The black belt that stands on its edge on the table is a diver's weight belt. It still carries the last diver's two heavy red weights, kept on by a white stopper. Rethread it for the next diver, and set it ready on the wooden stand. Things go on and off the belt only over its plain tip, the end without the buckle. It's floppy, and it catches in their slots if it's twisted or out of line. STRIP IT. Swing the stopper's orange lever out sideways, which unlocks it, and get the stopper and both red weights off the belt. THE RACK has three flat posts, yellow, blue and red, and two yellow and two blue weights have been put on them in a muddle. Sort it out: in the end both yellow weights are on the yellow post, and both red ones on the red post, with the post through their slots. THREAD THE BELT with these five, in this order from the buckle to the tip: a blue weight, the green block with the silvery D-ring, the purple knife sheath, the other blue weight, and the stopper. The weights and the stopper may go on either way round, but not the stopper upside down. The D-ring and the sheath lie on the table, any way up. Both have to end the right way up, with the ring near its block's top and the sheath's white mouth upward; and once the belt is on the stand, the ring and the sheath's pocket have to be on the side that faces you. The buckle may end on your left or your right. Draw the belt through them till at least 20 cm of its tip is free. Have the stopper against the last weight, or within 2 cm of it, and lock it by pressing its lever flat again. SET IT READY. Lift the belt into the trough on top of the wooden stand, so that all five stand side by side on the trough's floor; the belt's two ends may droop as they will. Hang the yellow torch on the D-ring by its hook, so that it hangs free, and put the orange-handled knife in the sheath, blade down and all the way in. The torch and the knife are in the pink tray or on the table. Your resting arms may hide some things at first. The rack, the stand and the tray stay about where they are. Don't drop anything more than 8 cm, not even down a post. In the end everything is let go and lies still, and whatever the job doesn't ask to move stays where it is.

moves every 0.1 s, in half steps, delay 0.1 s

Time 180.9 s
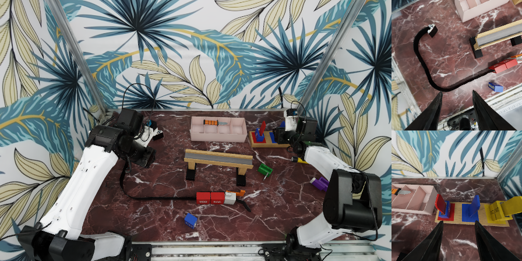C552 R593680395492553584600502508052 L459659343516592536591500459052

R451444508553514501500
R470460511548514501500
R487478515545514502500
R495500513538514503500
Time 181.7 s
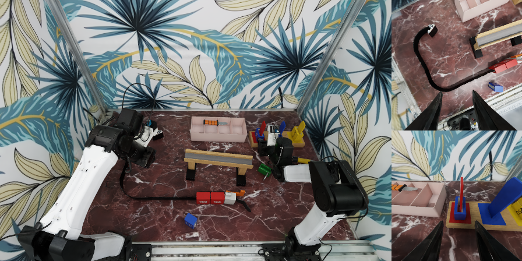C552 R583696394494536593600500506052 L459659343516592536591500459052

R510490513521508502500
R508486514518508501500
R508484514518508501500
R509492511514506502500
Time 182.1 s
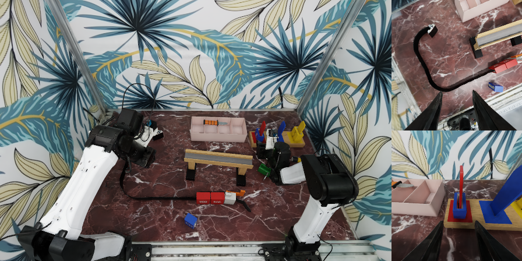C552 R583700394495533594600500505052 L459659343516592536591500459052

R508494508512506501500
R508492508512506501500
R508490508512506501500
R508492508510506502500
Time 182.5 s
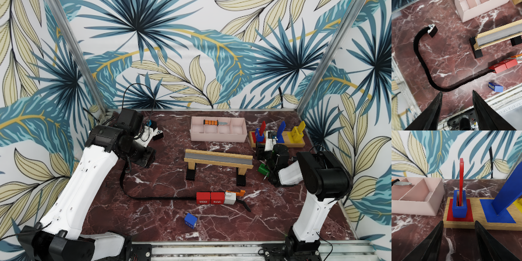C552 R583702395495532595600500505052 L459659343516592536591500459052

R508494508509506500500
R508490508509506500500
R508484508509506500500
R508480508509506500500
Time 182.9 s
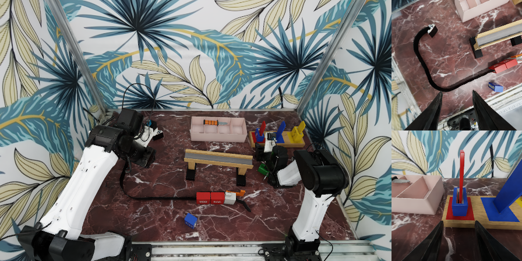C552 R583705395495531595600500505052 L459659343516592536591500459052

R510478507507506501500
R509480505507506501500
R509482505507506501500
R509482505507506501500
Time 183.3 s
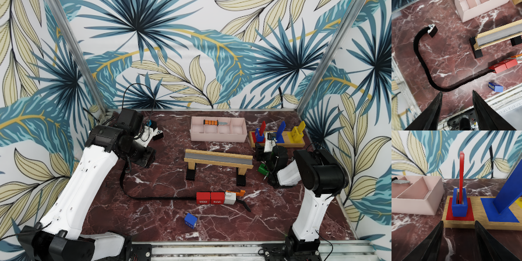C552 R583704395496530595600500505052 L459659343516592536591500459052

R506486504505504502500
R503490503
R501492502
R501494502
